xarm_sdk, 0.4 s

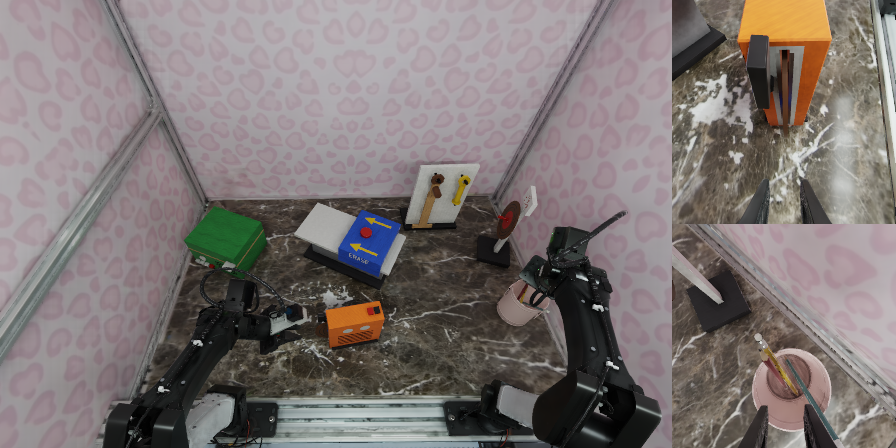R 274 -461 192, 40 -41 -82, -71 -70 0, 25. L 180 162 94, 14 -74 -65, -99 -17 -1, 22. Camera -111 64 887, 64 -1 -77, -1 -100 0
right.set_servo_cartesian([274.0, -460.8, 192.1, 179.9, -35.0, -45.5])
right.set_gripper_position(235)
left.set_servo_cartesian([179.7, 162.3, 94.0, -178.9, -49.2, -80.9])
left.set_gripper_position(204)

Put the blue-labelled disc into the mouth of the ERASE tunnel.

right.set_servo_cartesian([258.3, -427.2, 223.4, 180.1, -34.8, -40.0])
right.set_gripper_position(289)
left.set_servo_cartesian([179.8, 162.3, 94.0, -178.9, -49.2, -80.9])
left.set_gripper_position(203)
